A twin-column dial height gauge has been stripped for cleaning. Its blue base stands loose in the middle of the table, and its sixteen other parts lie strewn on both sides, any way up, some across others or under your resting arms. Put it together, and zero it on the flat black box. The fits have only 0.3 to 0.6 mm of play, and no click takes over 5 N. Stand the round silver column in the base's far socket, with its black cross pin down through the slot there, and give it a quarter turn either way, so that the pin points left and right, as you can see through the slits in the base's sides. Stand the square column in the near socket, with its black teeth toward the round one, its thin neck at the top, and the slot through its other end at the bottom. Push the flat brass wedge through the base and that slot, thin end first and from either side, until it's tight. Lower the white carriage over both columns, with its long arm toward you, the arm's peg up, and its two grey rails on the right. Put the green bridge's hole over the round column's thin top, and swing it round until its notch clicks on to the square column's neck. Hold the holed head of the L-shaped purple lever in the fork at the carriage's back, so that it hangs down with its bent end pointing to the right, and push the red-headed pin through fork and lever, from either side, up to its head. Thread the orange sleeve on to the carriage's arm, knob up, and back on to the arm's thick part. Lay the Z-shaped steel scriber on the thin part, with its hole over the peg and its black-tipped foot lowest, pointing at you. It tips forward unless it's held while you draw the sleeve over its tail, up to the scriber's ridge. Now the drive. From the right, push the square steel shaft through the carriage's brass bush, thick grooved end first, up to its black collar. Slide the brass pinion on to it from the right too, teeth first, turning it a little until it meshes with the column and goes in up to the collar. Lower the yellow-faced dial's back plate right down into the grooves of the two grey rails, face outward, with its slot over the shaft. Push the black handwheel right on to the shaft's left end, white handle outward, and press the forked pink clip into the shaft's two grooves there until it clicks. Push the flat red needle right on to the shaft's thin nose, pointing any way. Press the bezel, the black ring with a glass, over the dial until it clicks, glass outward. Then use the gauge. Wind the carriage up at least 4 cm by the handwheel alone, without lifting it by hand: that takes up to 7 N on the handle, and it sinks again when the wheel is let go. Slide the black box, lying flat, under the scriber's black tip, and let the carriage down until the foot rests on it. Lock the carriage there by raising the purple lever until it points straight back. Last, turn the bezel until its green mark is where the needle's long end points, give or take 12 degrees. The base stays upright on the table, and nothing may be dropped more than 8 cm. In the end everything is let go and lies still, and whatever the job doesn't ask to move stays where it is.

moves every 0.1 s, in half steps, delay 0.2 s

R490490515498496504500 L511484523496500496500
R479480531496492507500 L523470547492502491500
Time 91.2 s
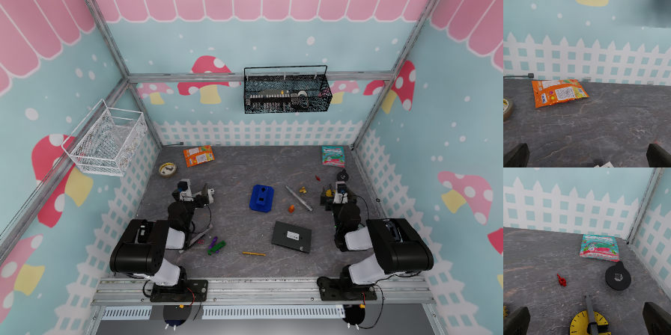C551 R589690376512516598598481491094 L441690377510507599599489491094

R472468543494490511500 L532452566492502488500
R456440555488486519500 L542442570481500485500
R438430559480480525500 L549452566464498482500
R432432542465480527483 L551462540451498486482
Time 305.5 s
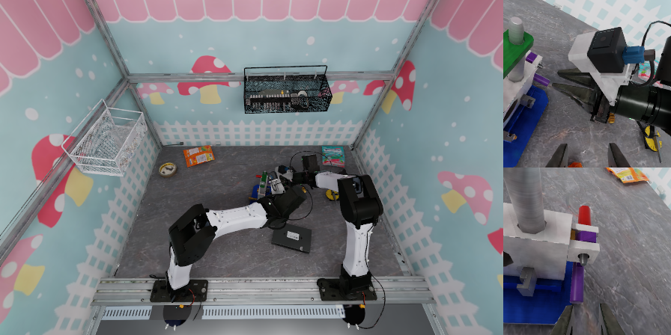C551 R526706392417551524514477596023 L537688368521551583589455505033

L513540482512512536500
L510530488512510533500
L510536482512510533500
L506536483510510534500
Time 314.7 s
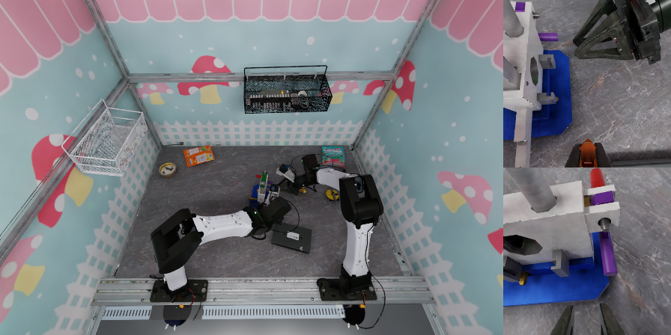C551 R529709384421561506521518596023 L522701353533571563594484468011

R500492439453504497500 L477478453498546477490
R500490448460504499500 L485480464502538482490
R499492441456504497500 L498476474510542479490
R498494433451504497500 L508474479519548476490
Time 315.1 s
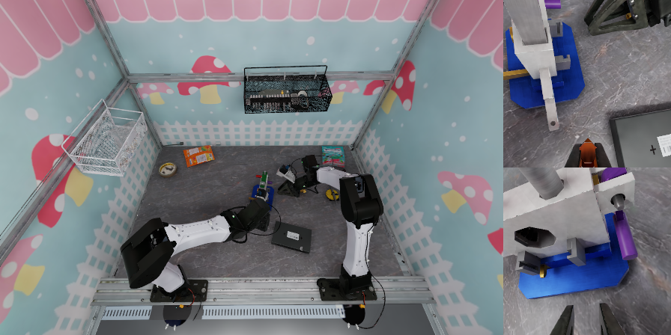C551 R530709379423564498525534591023 L512703344544574551587477457011

R498492425445504494500 L502486484527550480490
R497492415438504493500 L506482492537552481490
R497492409437504491500 L524470508547550483490
R497492407432502490500 L528464518554548485490
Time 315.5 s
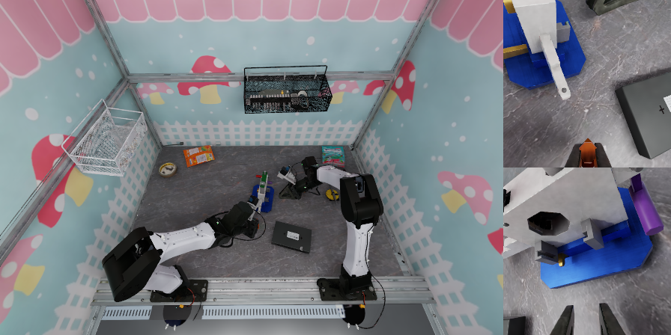C551 R531709374425565487529550582023 L506708340555571544577476441011

R497492407434502488500 L532456531558544486490
R500488409434504488500 L531458539560538488490
R498488428449502493500 L533458535548528487490
R499484432454502492500 L533458538537520490490
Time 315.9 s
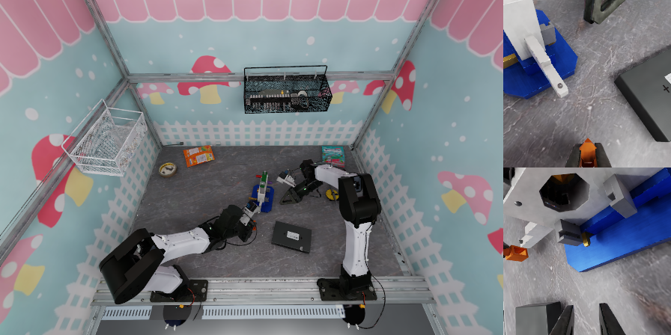C551 R531709366428564474533565568023 L505710341563564544566485427011

R497482439456502492500 L534452542527516488490
R496482438456502492500 L533454546523512489490
R496484449463502493500 L533452541520510486490
R496484452466502493500 L535448531520508486490
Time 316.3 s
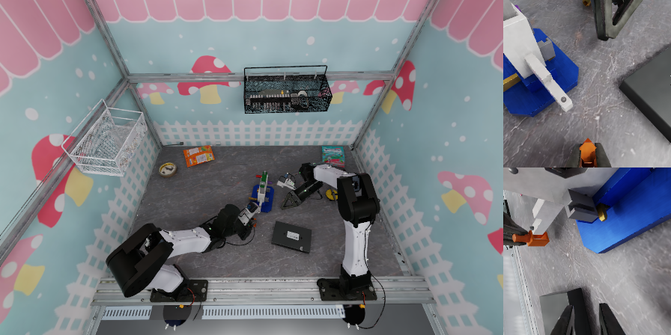C551 R532708359431562463538575554023 L505712345566560545561493421011

R497484456468500495500 L532450525519508488490
R497482456469500496500 L529452522516508488490
R496484455469500496500 L529452522516506488490
R497482453469500493500 L529454522516506488490
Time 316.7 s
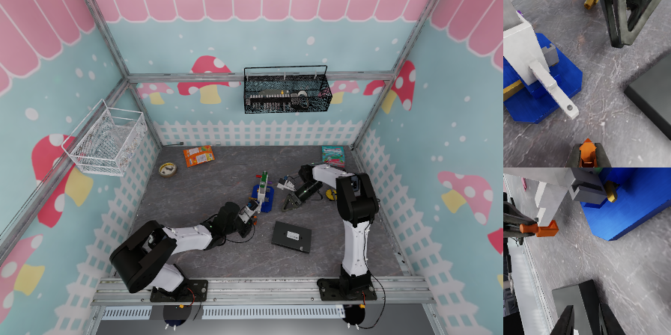C551 R532708356432560458540579547023 L506711346567559545559494420011

R496482455470500495500 L524460519514504489490
R495484460473500495500 L517474512510504493490
R495486469479500498500 L508488503506502497490
R495488472482500498500 L504496502
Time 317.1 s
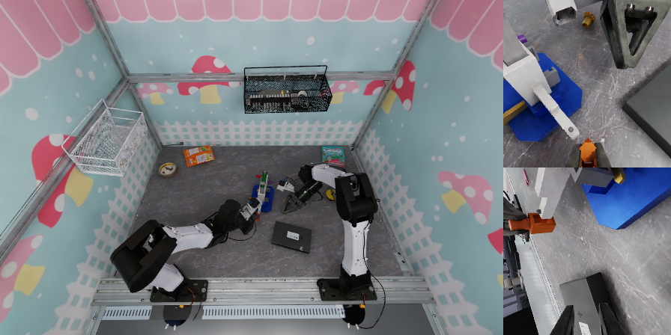C551 R532707354433558454542581541023 L509706349571553547558496418011

R495488474483500500500
R495488474484500498500
R495488477486500500500
R495488480487500501500
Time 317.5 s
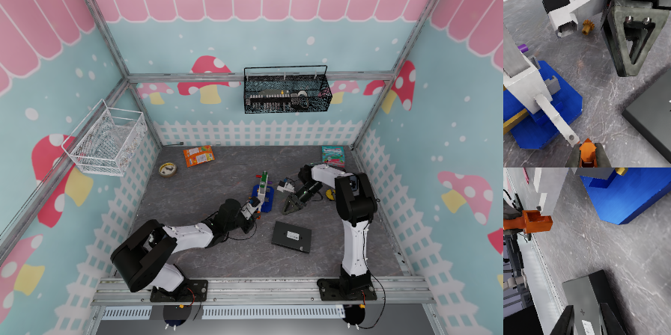C551 R532707353433557452543582539023 L510705349571552548557497418011

R496490484490500501500
R497494491493502501500
R499498496
hold
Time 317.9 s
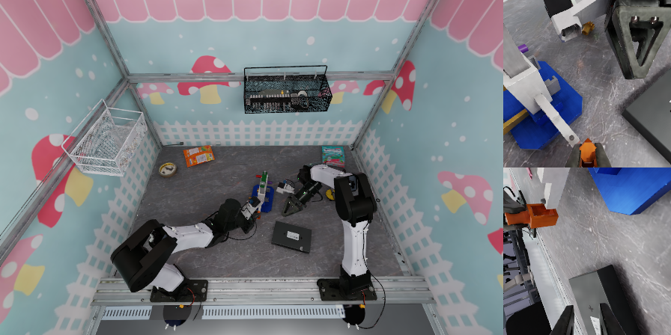C551 R532706351434555449543583534023 L510705349571552548557497418011

hold
hold
hold
L498502504
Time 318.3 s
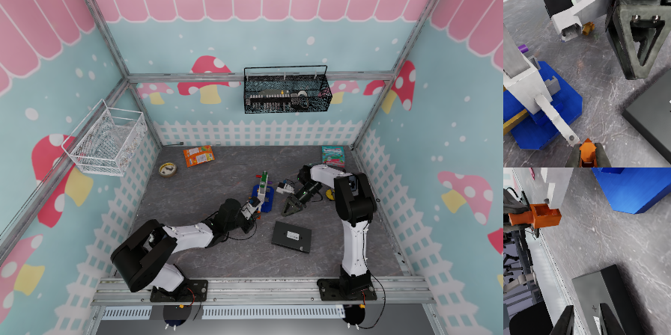C551 R532705351433554449543584534023 L510705350571552548557497418011

L501502510497500500490
L501504507
L500504503
L497504500
L497504500
L497504500
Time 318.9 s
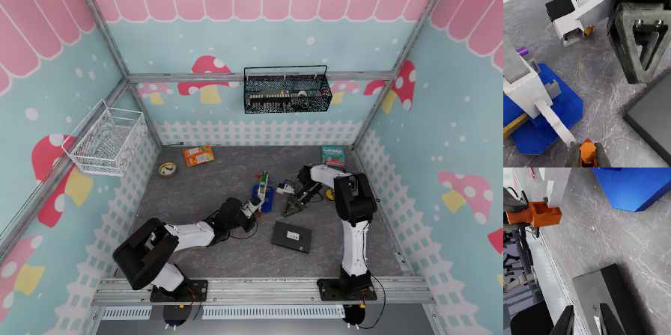C551 R532706350433554449543584533023 L510705351571552548557497418011

L497504500
L497504500
hold
hold
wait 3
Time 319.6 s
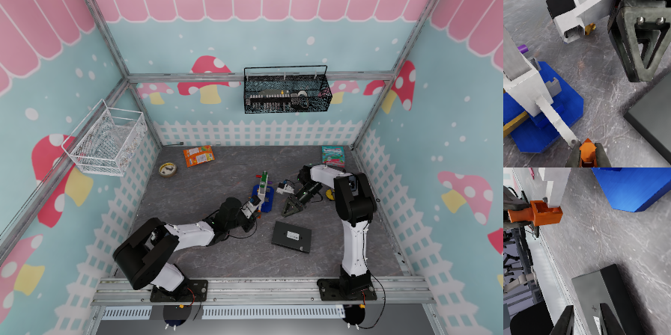C551 R532706350433554449543584533023 L510705350571552547557496418011

hold
L499500501
L498500504
L498500504
L500500506
hold
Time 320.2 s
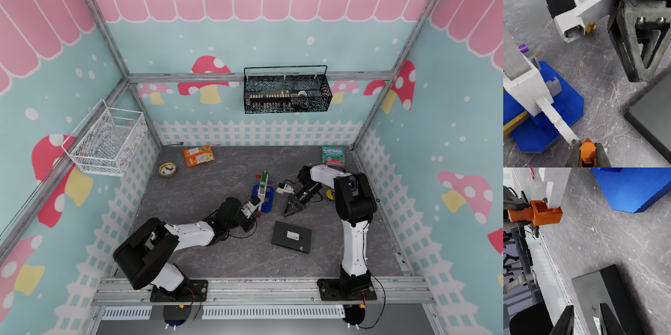C551 R532706350433554449543584534023 L510706351571552547557496418011

hold
hold
hold
L500498503
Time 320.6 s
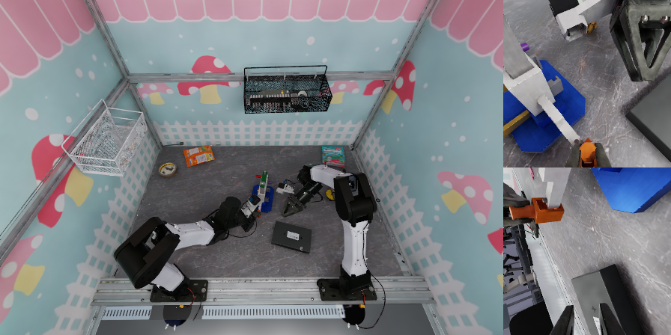C551 R532706350433554449543584534023 L510706351571552547557495418011

L501498504
L500500506
L503500506500498500490
L501500504
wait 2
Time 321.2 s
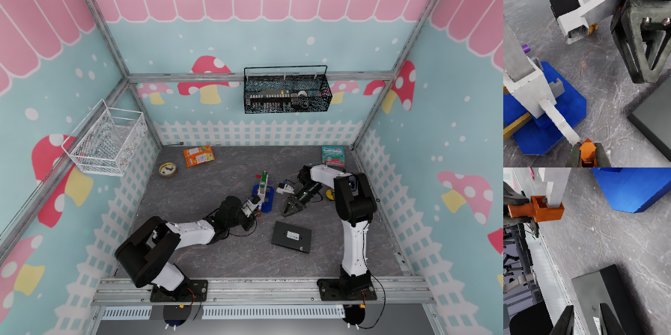C551 R532706350433554449543584534023 L510706352571552547557495418011

hold
L500500506503500500490
L501500510
L502500514
L504496518
L505494520
L505492520
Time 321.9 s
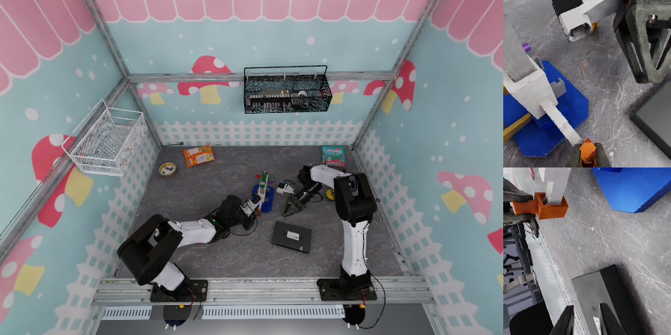C551 R532706350433554449543584534023 L510707354570553547558496418011

L504494518
L505494517
L504496516
L504496516
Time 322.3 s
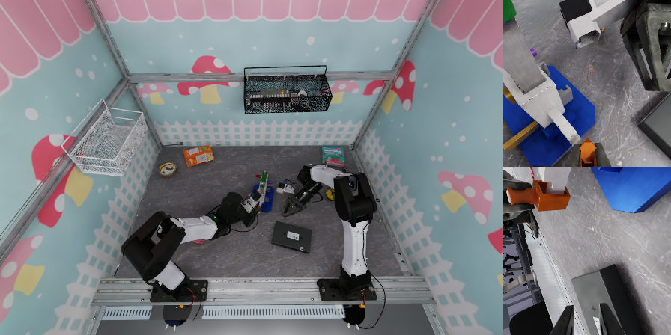C551 R532706350433554449543584534023 L511706357570553548558496419011

L504498516
L504500516
L504498510
L501500507
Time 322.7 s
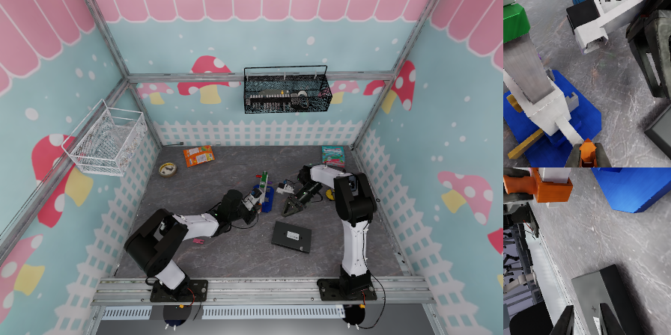C551 R532706350433554449543584534023 L512706359571552547558496418011

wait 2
L501500507
L503500511
L503500511503500500490
L503500511
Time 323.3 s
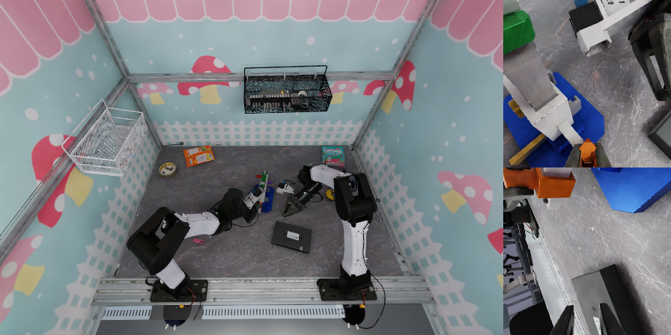C551 R532706350433554449543584534023 L512706361571552548558496418011

L501500513
L503500511
L501500507
hold
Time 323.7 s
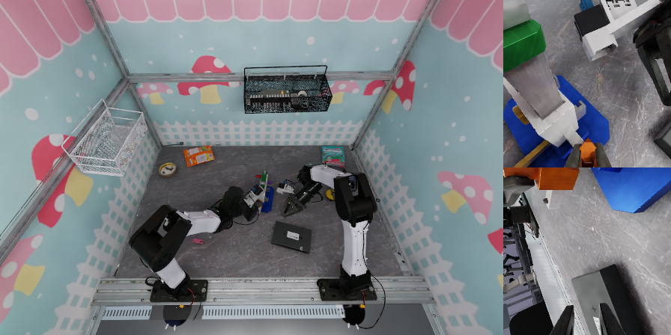C551 R532706350433554449543584534023 L512706363571552548558497419011

hold
hold
L501500504
L500500506499502501490
L501500504
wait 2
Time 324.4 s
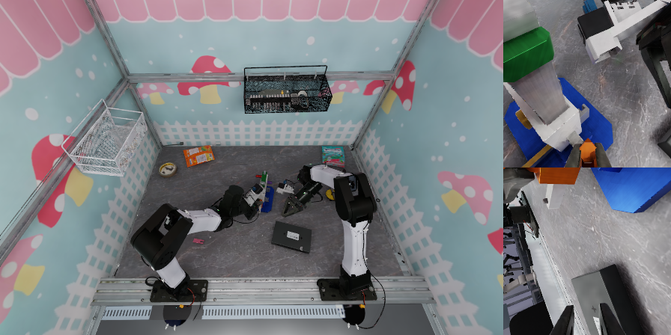C551 R532706350433554449543584534023 L512706364571552548558497418011

hold
R524494511505510487500 L500500497499502499514
R548488521508518476500 L499500499499502499514
R564482527512526466500 L482488487500500500512
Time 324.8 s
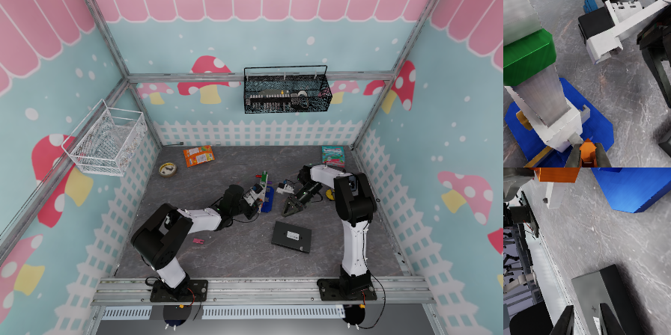C551 R532706350433555449544584533023 L512706364571552548557497418012

R573474536518532461500 L467478474
R573476533520534460500 L470478474
R571482532517536459500 L477486478
R571486532514538459500 L488502484
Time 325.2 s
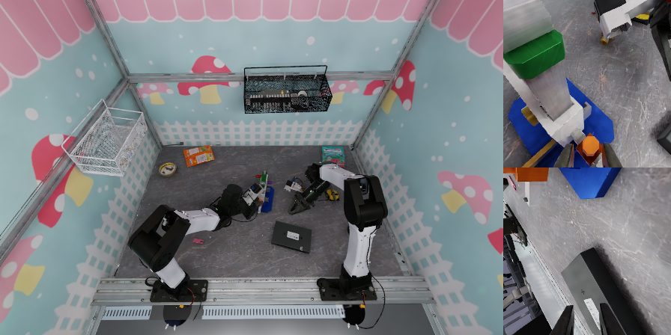C551 R542704354437568461561574529023 L510702363571551548557497418023

R574488532512540461500 L491516484494502503500
R574488529514542462500 L489514486494502503500
R574486526515544464500 L490512487
R574486526515546464500 L492508488
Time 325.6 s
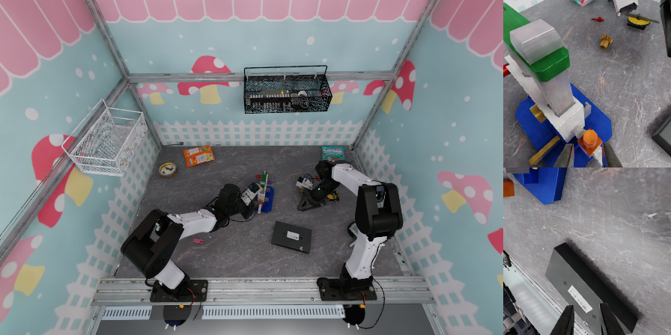C551 R552702357445580475578560519023 L509702362572551548557497418023

R574484526517546465500 L496502493
R574486526515548466505 L499496496
R577486523516548468505 L500494500
R577486521515548469500
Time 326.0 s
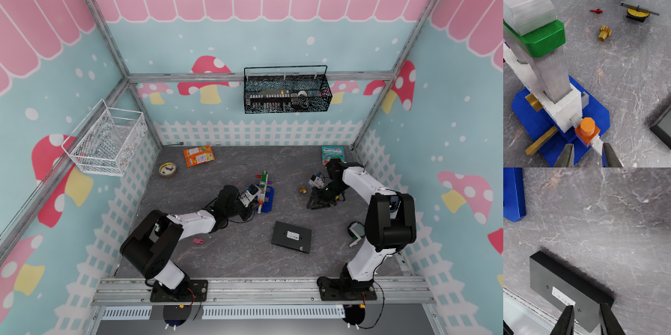C551 R563701359455589489589545503024 L508703361571553546557496418023

R577486518515550469500
R576486516516550471500
R577486512516550471500
R579486511516552471500
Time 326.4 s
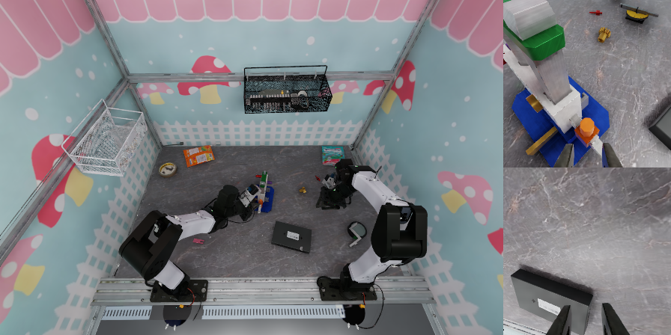C551 R574700359467594501593533484027 L508703361571553546557496418023

R579486508516552471500
R579490505516552471505
R578490501516554471500
R579494497515554472500
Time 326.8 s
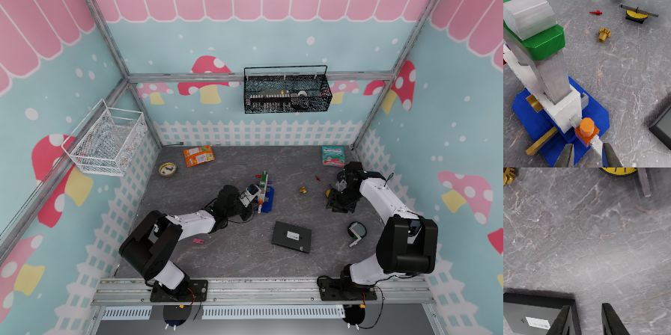C551 R585700357480598509590522463029 L508703361571553546557496418023

R579494494515554472500
R578498487514554471500
R577500482514554471500
R558496492513540476500
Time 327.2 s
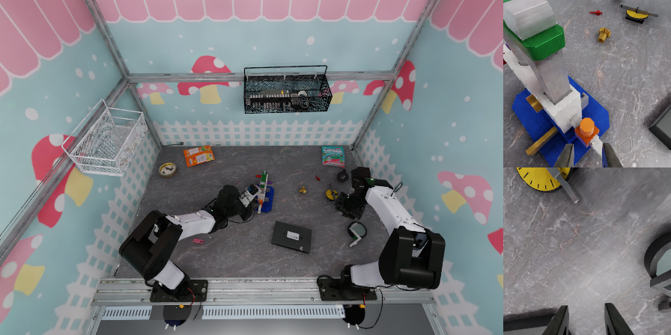C551 R595701352494599514580513442031 L508703361571553546557496418023

R555496494512536478500
R550498497510532479500
R548500493509530480500
R543498493509526480500
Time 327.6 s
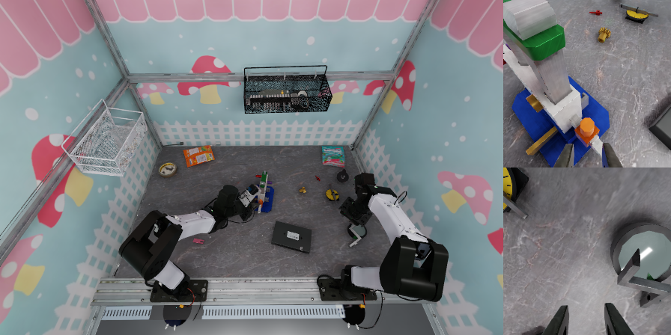C551 R601703348503599514571508430031 L508703361571553546557496418023

R538496497510522482500
R534494498509520483500
R533494499510518485500
R532494502509516486500
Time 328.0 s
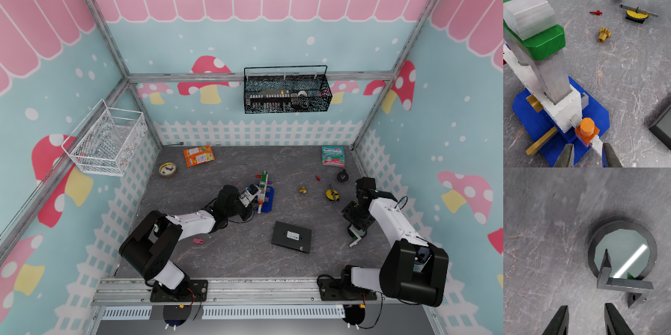C551 R605705344509599512564503423031 L508703361571553546557496418023

R531494501509516486500
R530494502509516486500
R527492505509512486500
R522490509510510488500
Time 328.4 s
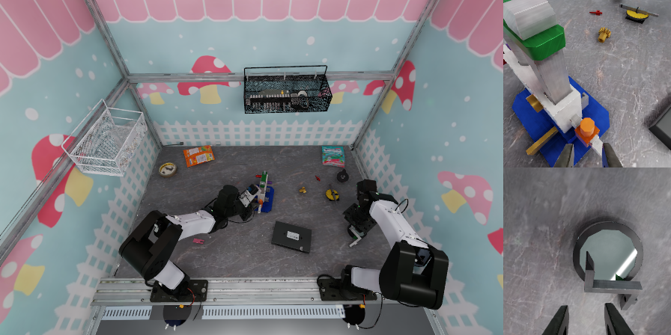C551 R607706341513599510558500419031 L508703361571553546557496418023

R521486513510508488500
R519488515512506489500
R519488515510504490500
R518488513510504490500
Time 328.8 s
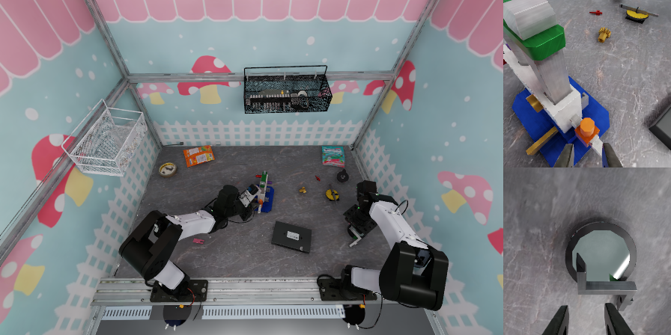C551 R608707341514599509557499417031 L508703361571553546557496418023

R515488513509504492500
R511492509506502495500
R505496506
R503498503
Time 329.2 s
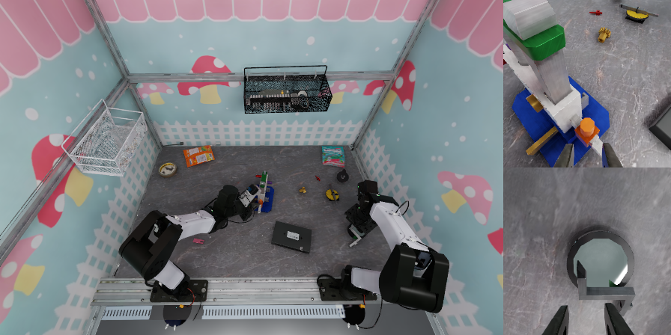C551 R610705342518598513555501417031 L508703361571553546557496418023

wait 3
R498510504
R501520507499500499500
R500528508
R500532506
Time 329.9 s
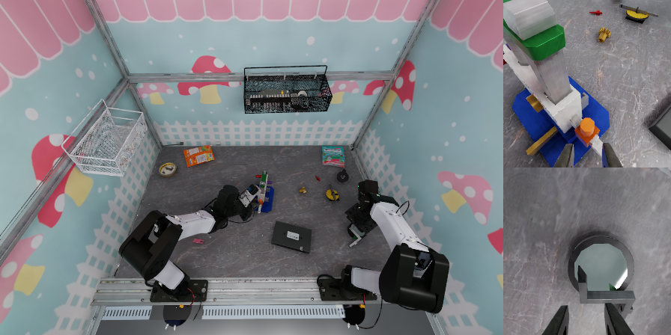C551 R611705343519597514555501417031 L508703361571553546557496418023

R501530504
R503528503
R503528503
R503528500
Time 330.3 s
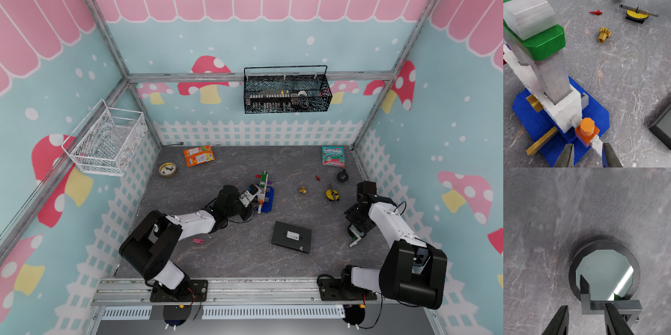C551 R611708344520597514555501416031 L508703361571553546557496418024

R504526502
R503520500
R500516500
R497512497
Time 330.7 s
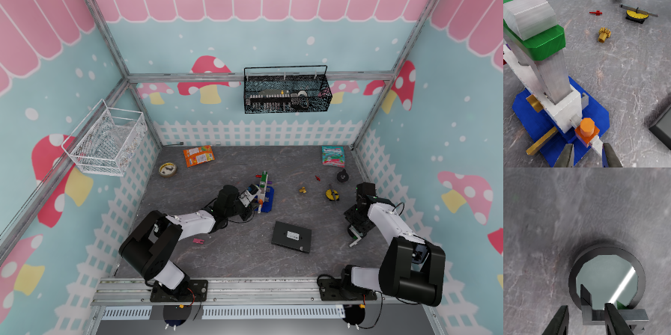C551 R612711344520597514554501416031 L508703361571552547557496418024

R499512496
R497512494
R497512494
R497512494
R499508496
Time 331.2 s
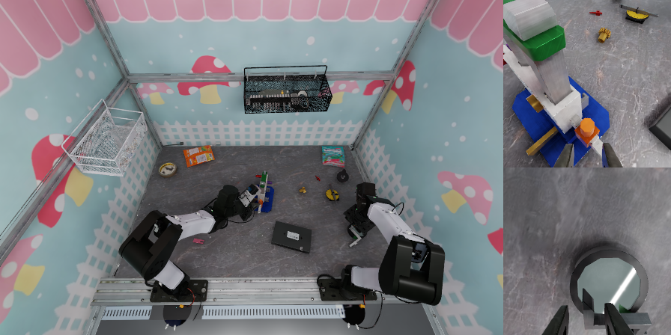C551 R612711345520597514554501416031 L508703361571552547557496418024

R499504499
hold
R500500500500500500468
R500500500500500500468
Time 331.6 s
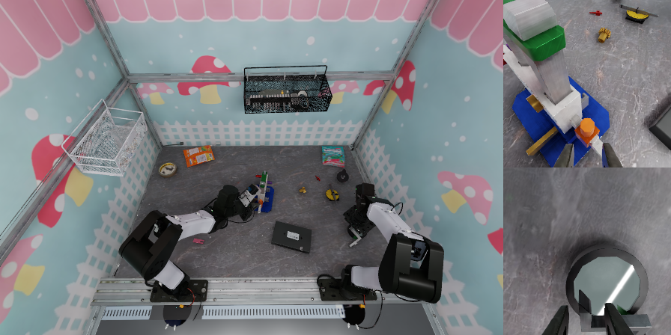C551 R612712344519597513555500416031 L508703361571552547557496418024

R500500500500500500486
R500500500500500500493
R500500500500500500493
R500500500500500500493
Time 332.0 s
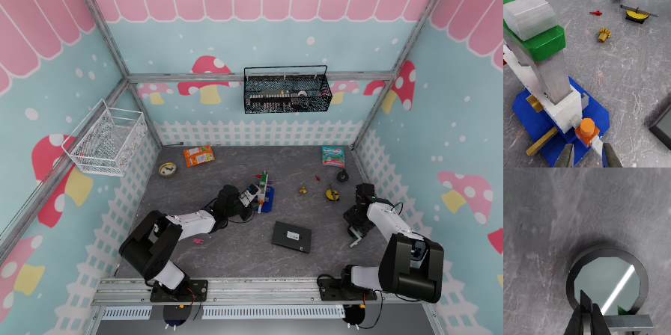C551 R612712344519597513555500416008 L508703361571552547557496418024

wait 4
R500474500 L508490479490504501500
R500450500 L512480458482508504500
R489438505500488497493 L516468449467504503500
R480434514500474494493 L518460450458496502500
R471450513500460492493 L515468452448486503500
R464466512497452491493 L506482453440480504500
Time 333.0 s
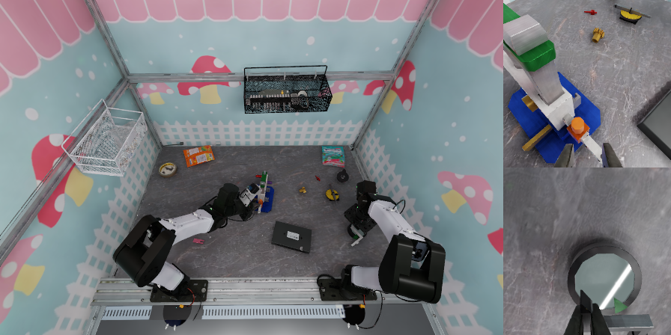C551 R611707345519597513557499418008 L510696358572555542556490417024

R466476510497448489493 L496486457439472508506
R467476515499448487493 L490484463440466510506
R467476517499446487493 L487478463443462510505
R467478517500446486493 L483476464445460508500
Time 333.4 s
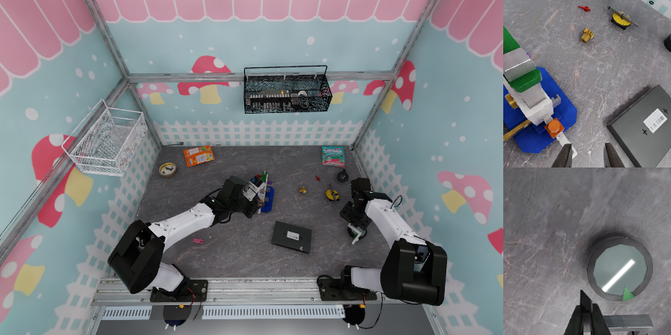C551 R604706346519597514576495435008 L512690353569564534562472427029

R466478516502446487493 L477476464446456510500
R464478517502446487493 L474476464447454511500
R466478519503446486493 L473474462452454513500
R464480520505446487493 L470474462453452514500
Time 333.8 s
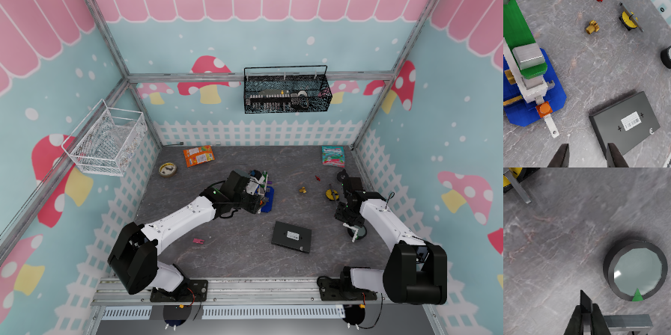C551 R597705348519597516590489458008 L512683350563572531574458447030

R463480519505446487493 L470490468463464513500
R463480519505446487493 L474508475473474512500
R460482516506446486493 L478524480481484512500
R460482516507446487493 L485520484488490511500
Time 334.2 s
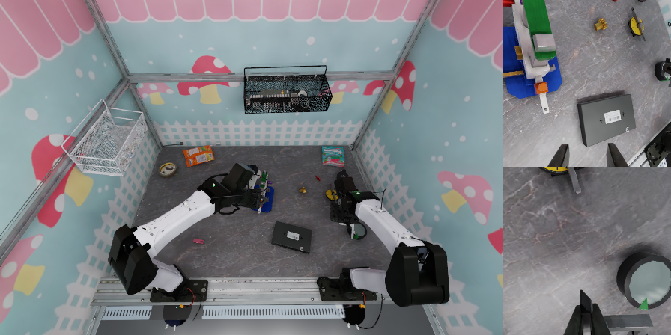C551 R590705349519596520597484484008 L510677347557577529581452467030

R459482514507446487493 L490516487491494508500
R459482514507446487493 L492514488493496507500
R457482516509446489492 L495510491494498505500
R456484514509446489492 L496506496497498506500
